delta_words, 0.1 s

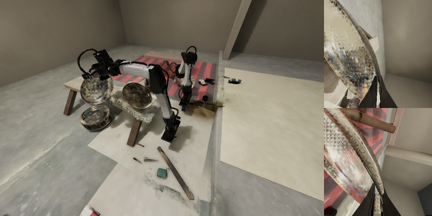R 271 584 1242, 56 29 78, 3 -94 33, 11. L -453 327 692, -82 36 45, -26 -93 25, 4. Camera 833, 0 69 73, 100 0 0

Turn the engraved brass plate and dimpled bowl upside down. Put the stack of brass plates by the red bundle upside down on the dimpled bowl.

R right 12 up 18 tipaway 10 cw 6 tipleft 2 close 11 L left 2 down 1 near 5 ccw 1 close 4
